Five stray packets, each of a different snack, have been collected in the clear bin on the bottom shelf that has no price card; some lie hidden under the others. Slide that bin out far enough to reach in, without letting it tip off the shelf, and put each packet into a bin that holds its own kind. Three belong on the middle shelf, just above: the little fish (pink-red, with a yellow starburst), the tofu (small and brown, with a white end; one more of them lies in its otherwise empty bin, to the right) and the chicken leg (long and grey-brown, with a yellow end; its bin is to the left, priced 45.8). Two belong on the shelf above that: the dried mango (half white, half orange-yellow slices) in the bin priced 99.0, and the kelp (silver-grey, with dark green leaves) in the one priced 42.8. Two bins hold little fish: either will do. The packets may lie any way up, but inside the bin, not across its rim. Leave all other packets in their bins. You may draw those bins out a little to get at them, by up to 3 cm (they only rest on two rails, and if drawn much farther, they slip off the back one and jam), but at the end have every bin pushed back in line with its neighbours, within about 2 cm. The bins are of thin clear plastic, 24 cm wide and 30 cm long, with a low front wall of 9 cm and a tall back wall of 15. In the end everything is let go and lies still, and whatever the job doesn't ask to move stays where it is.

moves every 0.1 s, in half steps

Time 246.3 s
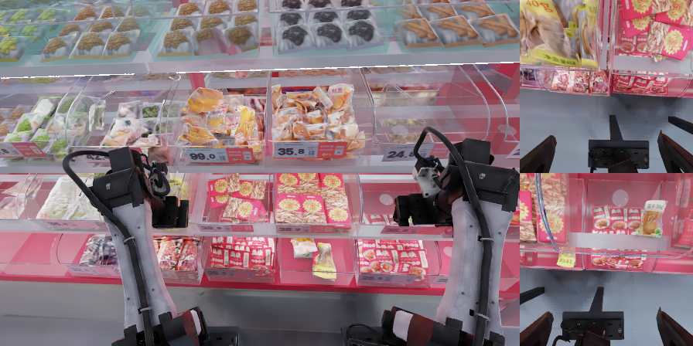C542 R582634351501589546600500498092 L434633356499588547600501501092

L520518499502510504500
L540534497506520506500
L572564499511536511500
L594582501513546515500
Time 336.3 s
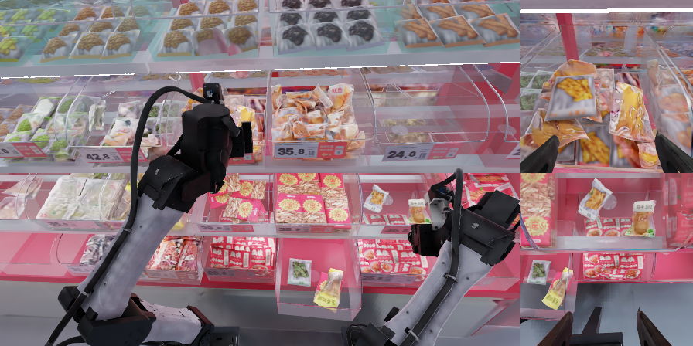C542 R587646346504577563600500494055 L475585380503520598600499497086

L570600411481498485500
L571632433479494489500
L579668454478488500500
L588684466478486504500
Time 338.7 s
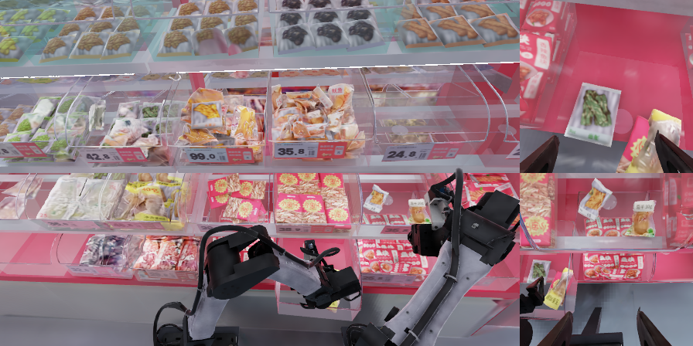C542 R587646346504577563600500494055 L525708360497568574600496507086

L458530499497498514500
L460528499497498514500
L460528499497498514500
L460528499497498514500
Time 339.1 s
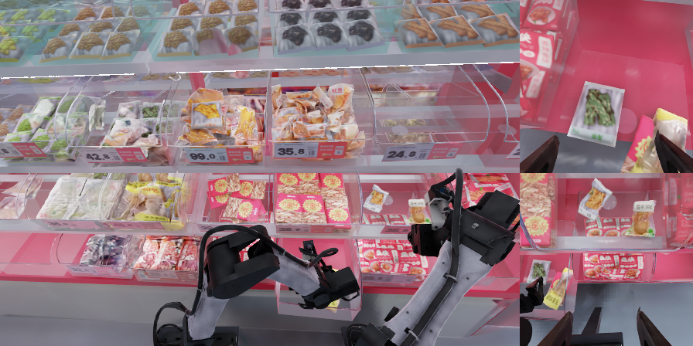C542 R587646346504577563600500494055 L523709360496568573600498507086

L468522498499498512500
L480514499499498508500
L490506499
L494502500
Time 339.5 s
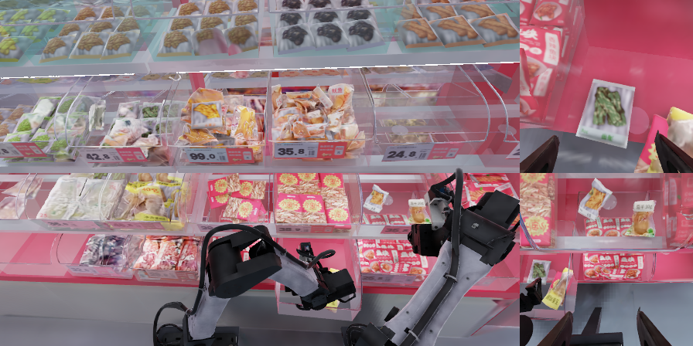C542 R587646346504577563600500494055 L521711360493569572600502507086

L496500500
hold
hold
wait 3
L499516508498500500500
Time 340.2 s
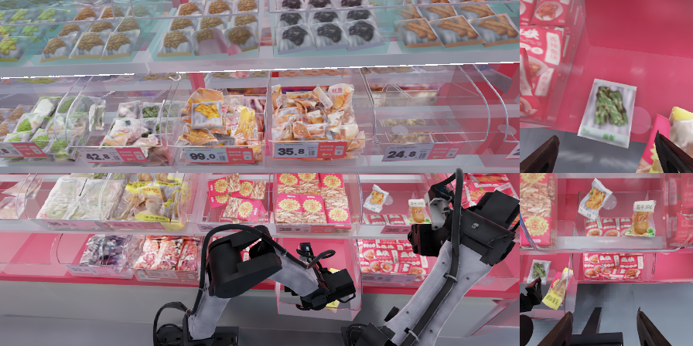C542 R587646346504577563600500494055 L520711360493569572600503508086

L497534514494502498500
L497552518490504501505
L497558516486506503505
L503552512488508503500
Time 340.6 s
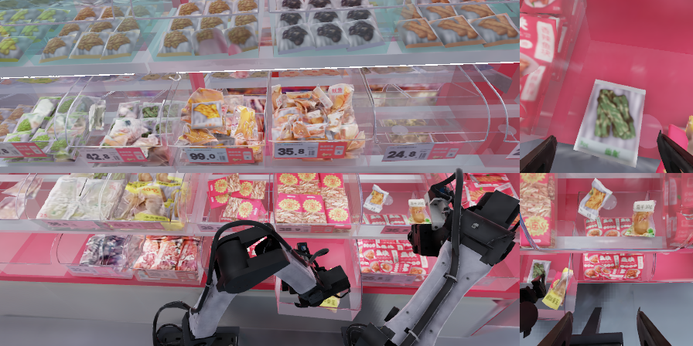C542 R587646346504577563600500494055 L519719364492571570600502509091

L505542510490508501500
L509534507494506500500
L509530507494506500500
L511528507496506500500
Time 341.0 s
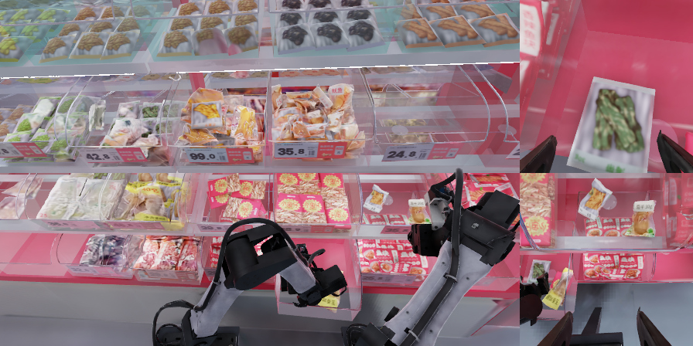C542 R587646346504577563600500494055 L518724366492572569600503508091

L513524509496506500500
L511518507
L513514507
L512508505
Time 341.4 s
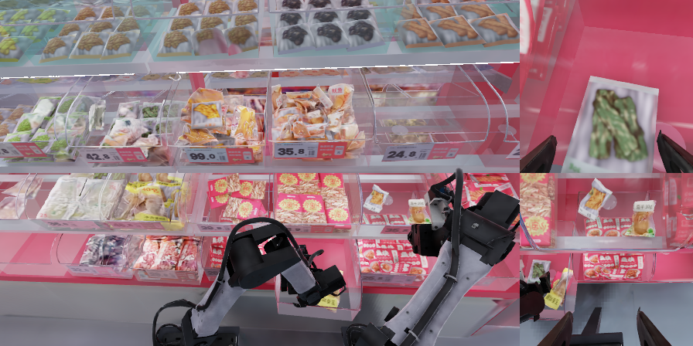C542 R587646346504577563600500494055 L518727367492572569600504507091

L512506503
L512504503
L512504503
L512504503
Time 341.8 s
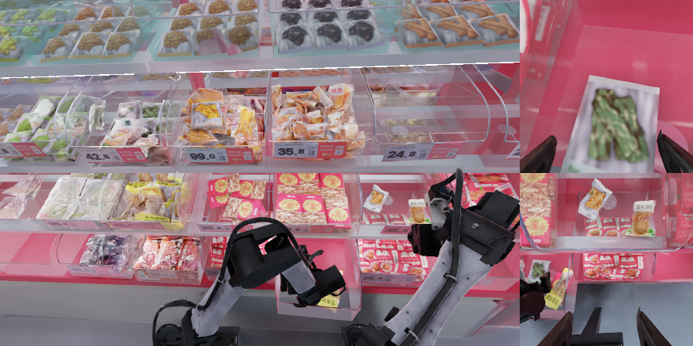C542 R587646346504577563600500494055 L518728367492572569600505507091

L512502503
L512500503
L512500503
L510500501
L508500499
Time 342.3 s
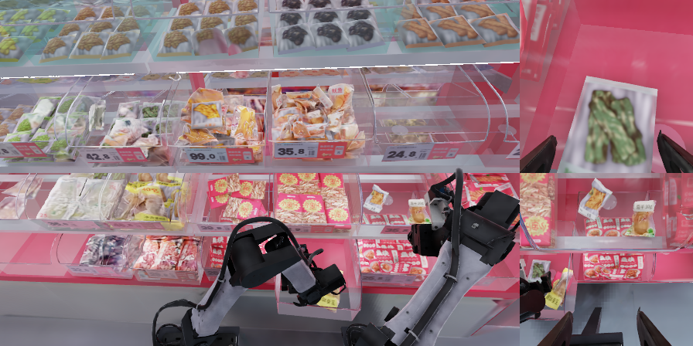C542 R587646346504577563600500494055 L519728367493573568600504506091

L506500500
L506498500
L504500498
L504500498
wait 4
L502498500500500498495
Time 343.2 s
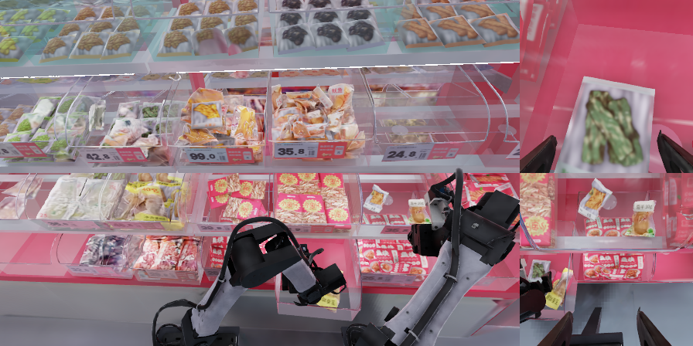C542 R587646346504577563600500494055 L520728367493573568600504506090

L500498500500500500495
L500498500502500500494
L498498500502500500494
L498498500502498500494
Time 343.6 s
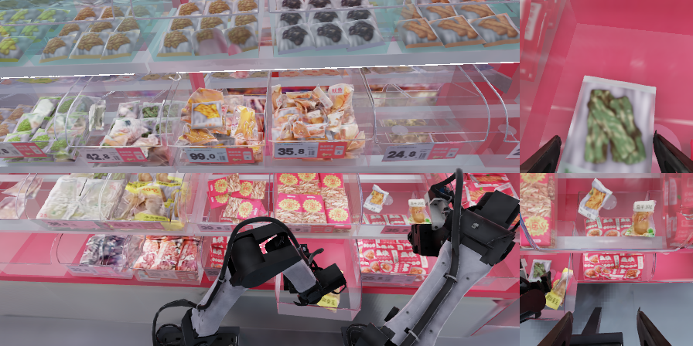C542 R587646346504577563600500494055 L520728367494573568600503506082

L496498500502498500494
L496498500502498500494
L496498500500498500494
L496498500500498500494
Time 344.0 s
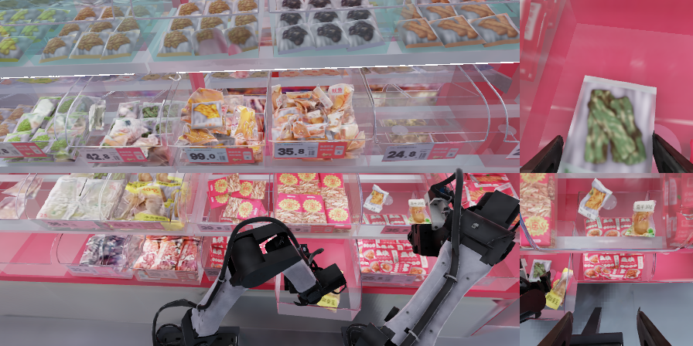C542 R587646346504577563600500494055 L520728367494573568600503506079

L496498500502498500495
L496498500502498500507
L505464488502500498500
L514430475504502494500
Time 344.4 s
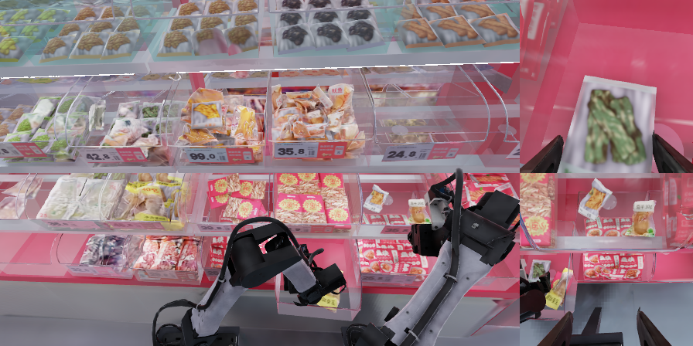C542 R587646346504577563600500494055 L519727366492574567600505506079

L517410463503502492500
L523400460507502487500
L516424469505500490500
L513450479505500492500
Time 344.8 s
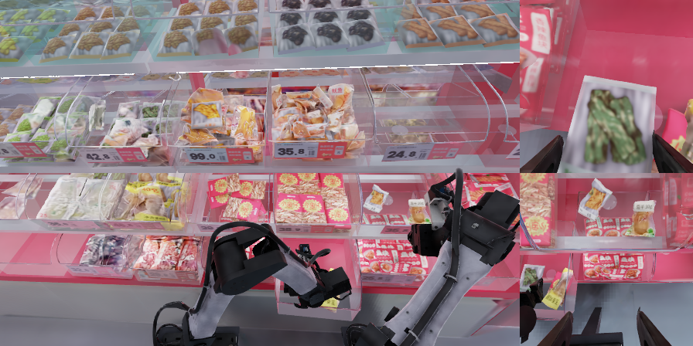C542 R587646346504577563600500494055 L519717360492574567600506505079

L508462493506498494500
L508464499506496494500
L512462503507498491500
L518464505507498489500
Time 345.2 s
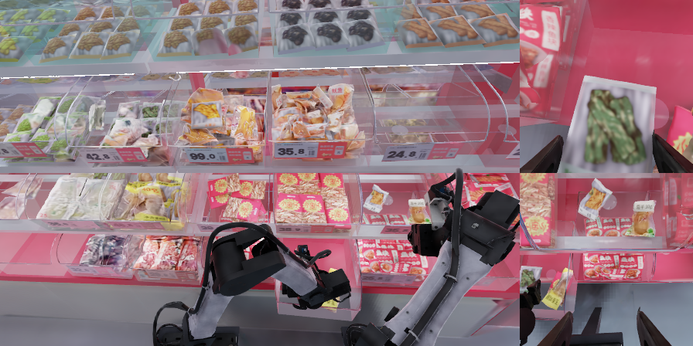C542 R587646346504577563600500494055 L517717359490574566599508506079

L520464505507500489500
L520466505507500489500
L520466505505500490500
L518472505505502492500
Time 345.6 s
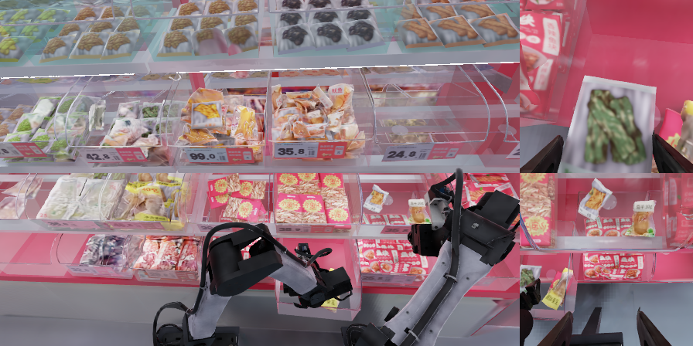C542 R587646346504577563600500494055 L519714359492573567600504507079

L510484501504502496500
L502496500
hold
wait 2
L498476494500498498500
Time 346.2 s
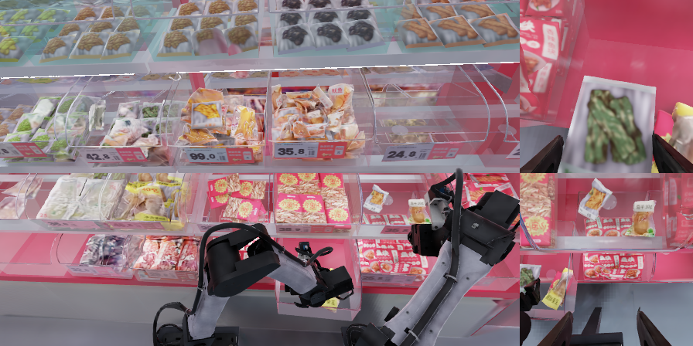C542 R587646346504577563600500494055 L519712359493573568600504507078

L497452488502498494500
L501414484505496486500
L505390484507494479500
L499374482508490477500
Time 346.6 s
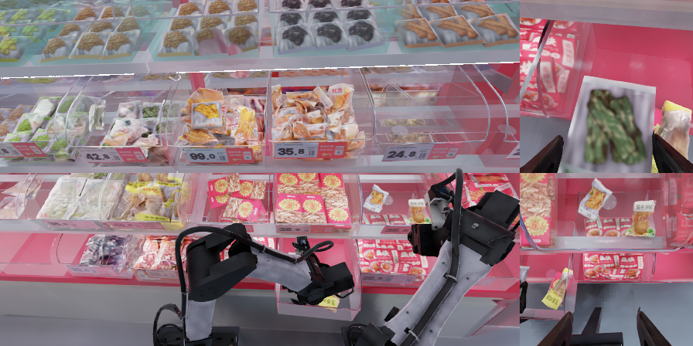C542 R587646346504577563600500494055 L517698356494572569600501507078

L497364484510488473500
L489362485510486471500
L485362487510486471500
L479374491510486471500
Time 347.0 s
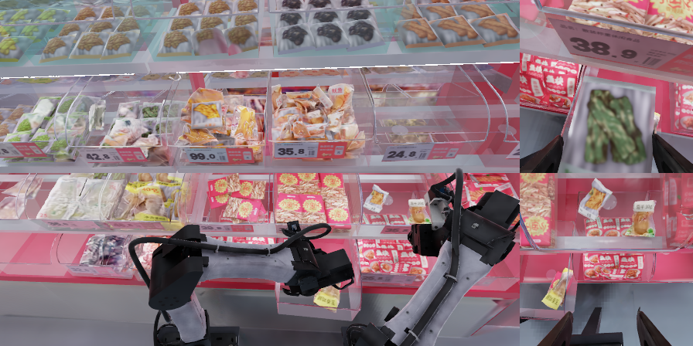C542 R587646346504577563600500494055 L514674353499569572599489512078

L480384495510486473500
L466384500510484475500
L456378503510484475500
L437366511512480471500
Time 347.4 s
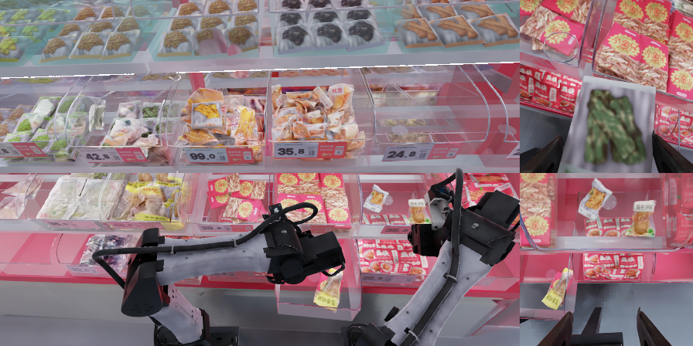C542 R587646346504577563600500494055 L506654352502566575596477518078

L423358518512478467500
L410360525512476467500
L398366531512474469500
L390378536512476473500
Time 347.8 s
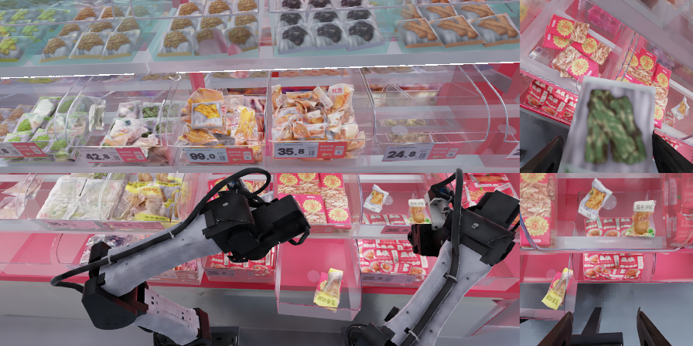C542 R587646346504577563600500494055 L490629355504560580586458527078

L386384536512476477500
L384394536511478483500
L390404536507482485500
L406424533503488490500
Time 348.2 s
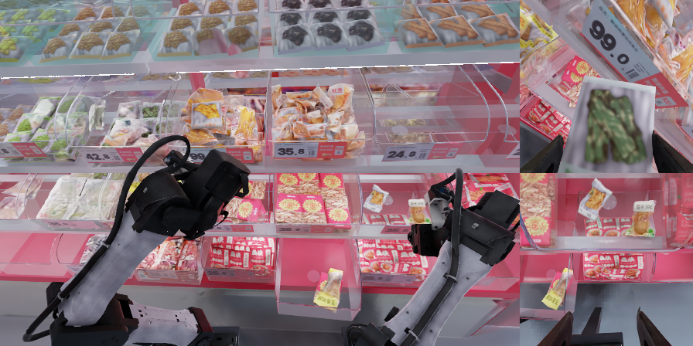C542 R587646346504577563600500494055 L467608361497551586571440538078

L426436533499494492500
L439452546496498494500
L449460566491500493500
L453468574491504491500
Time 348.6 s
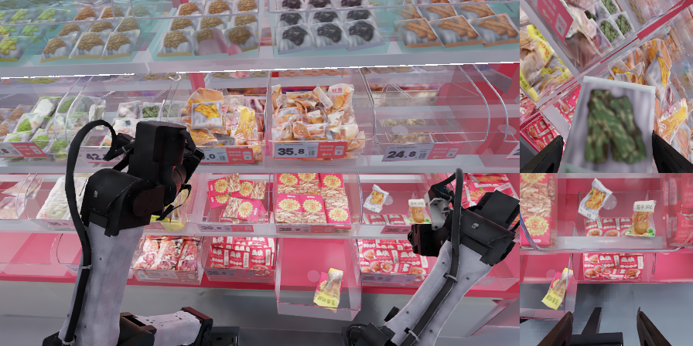C542 R587646346504577563600500494055 L448595366485548587558433546078

L453468578495506484500
L442462580504504478500
L434454583512502473500
L423458606520496467500
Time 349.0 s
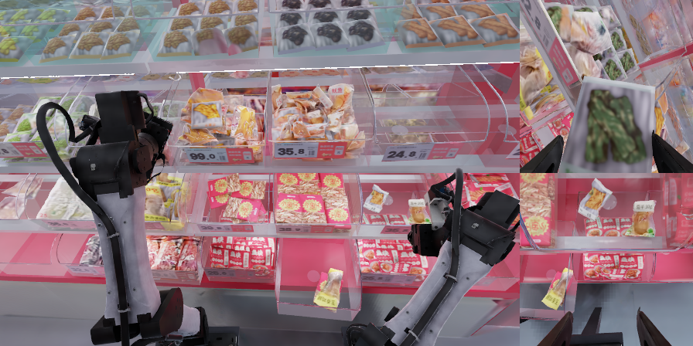C542 R587646346504577563600500494055 L431587377478545586544426550078

L417464626523490460500
L430490641521490456500
L444506642521490456500
L458528635513494461500
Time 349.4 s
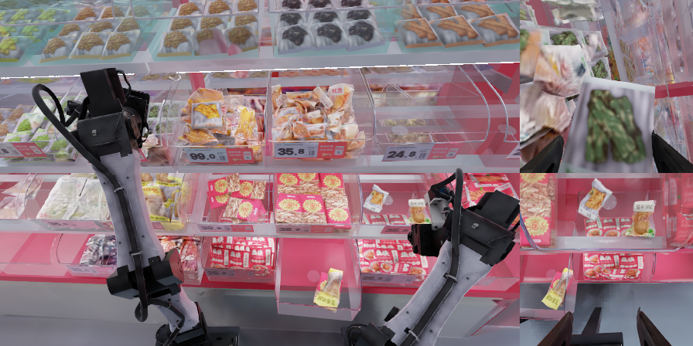C542 R587646346504577563600500494055 L419583398477538590526414543078

L461542627508496465500
L468558615498502474500
L473570604493506482500
L491558575492514495500
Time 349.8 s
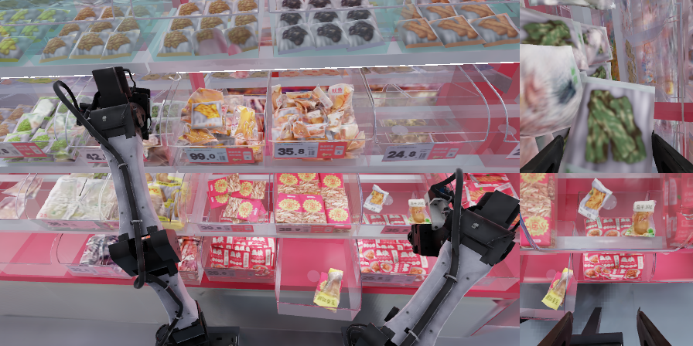C542 R587646346504577563600500494055 L414591415479541589516412544078

L506544550492518503500
L512540531490520507500
L514546529487520509500
L512550529484518507500
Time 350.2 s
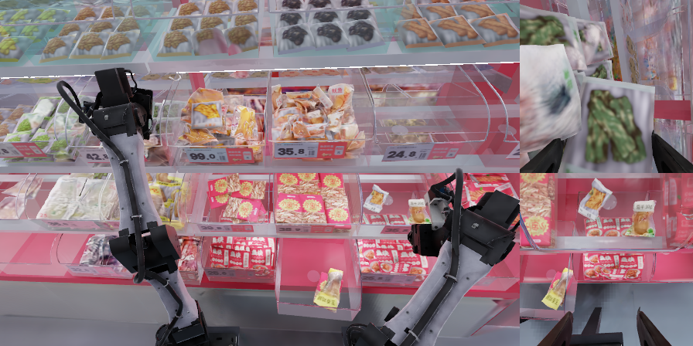C542 R587646346504577563600500494055 L415593417481542589521413545078

L512552529484518505500
L512548529486516501500
L510542527490514499500
L510536525492512499500
